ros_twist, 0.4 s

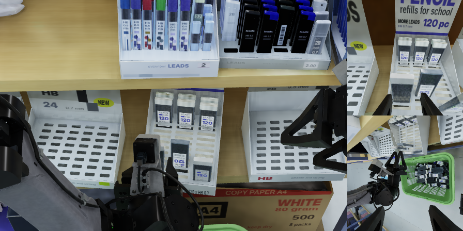R 107 -167 260, 28 61 -74, -6 -76 -65, 63. L 209 27 84, 97 -12 -18, -11 -99 7, 40. Camera -251 9 717, 67 -1 -74, -1 -100 1

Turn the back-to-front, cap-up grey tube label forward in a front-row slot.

right_twist: {linear: {x: 0.000, y: 0.000, z: 0.000}, angular: {x: 0.00, y: 0.00, z: 0.00}}
right_gripper: {position: 0.064}
left_twist: {linear: {x: -0.001, y: 0.001, z: -0.005}, angular: {x: 0.01, y: -0.01, z: 0.00}}
left_gripper: {position: 0.040}
